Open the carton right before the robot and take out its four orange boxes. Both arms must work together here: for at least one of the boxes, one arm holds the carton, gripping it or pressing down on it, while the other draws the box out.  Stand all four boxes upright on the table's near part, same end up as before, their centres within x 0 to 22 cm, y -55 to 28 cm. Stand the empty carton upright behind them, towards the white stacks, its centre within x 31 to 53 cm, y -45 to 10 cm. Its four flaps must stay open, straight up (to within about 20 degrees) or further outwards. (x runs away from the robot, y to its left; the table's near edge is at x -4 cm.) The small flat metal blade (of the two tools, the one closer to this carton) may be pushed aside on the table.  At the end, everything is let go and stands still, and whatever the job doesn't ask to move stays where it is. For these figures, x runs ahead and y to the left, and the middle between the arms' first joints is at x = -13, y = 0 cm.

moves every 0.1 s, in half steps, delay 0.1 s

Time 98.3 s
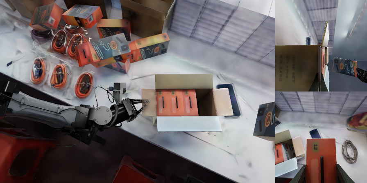C569 R610607272525574563593500463051 L514657302588512545514401499001

R517526470503492503490
R516538473504490505490
R523550468503492505490
R522554470502490504490
R520556476502488504490
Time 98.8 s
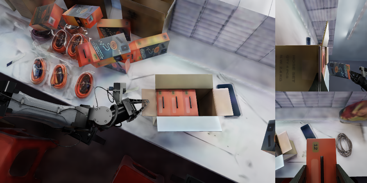C569 R620616262528576559590500457051 L514657302588512545514401499001

R516558477502488504490
R505540487504486505490
R507540486504488505490
R513544485506488504490
R519558480504492505490
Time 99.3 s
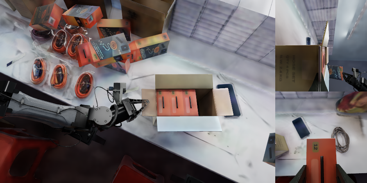C569 R627628256527579555590500456051 L514657302588512545514401499001

R509544487504490505490
R510544489504490505490
R515550489506492504490
R521564484505494506490
R511552491506492508490
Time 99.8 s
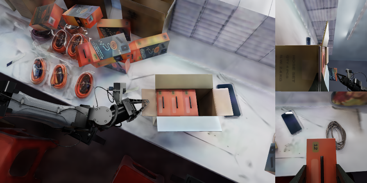C569 R634640249529581551589498454051 L514657302588512545514401499001

R505556497506492508490
R503560503510492507490
R501564502509494509490
R495556503509494509490
R494538507510494507490
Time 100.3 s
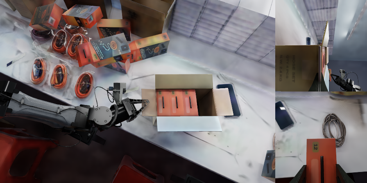C569 R638653246528583549589497454051 L514657302588512545514401499001

R491532509511494506490
R488528512512494508490
R484526514512494508490
R485520516512494508490
R485518516511494506490
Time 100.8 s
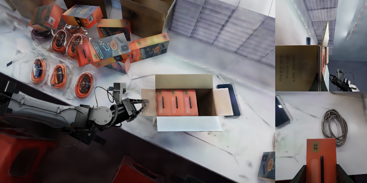C569 R638659245527583548589498454051 L514657302588512545514401499001

R485516516511494506490
R484516514511494506490
R484514514511494506490
R484510514511494506490
R484510514511494506490
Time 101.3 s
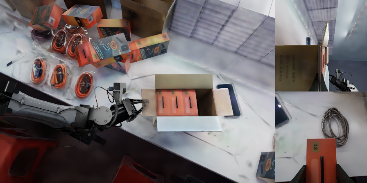C569 R639661245527583548589498454051 L514657302588512545514401499001

R484510514511494506490
R484510514511494506490
R484510514510494508490
R484510514510494508490
R484510514510494508490
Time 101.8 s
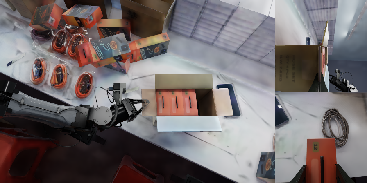C569 R639661245528582549589497454051 L514657302588512545514401499001

R486510513508494507490
R485510511508496507490
R485510511506496508490
R485510511506498508490
R486510509504498509490
